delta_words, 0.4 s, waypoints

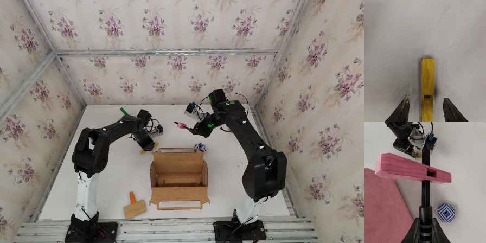R 61 657 501, -58 80 19, 46 13 88, 15. L -179 861 549, 17 98 12, 59 -1 -81, 44. Camera 885, 1 76 65, 100 -1 0

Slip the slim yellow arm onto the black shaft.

R right 0 tipaway 0 close 15 L right 2 down 12 tipnear 1 tipleft 1 open 1
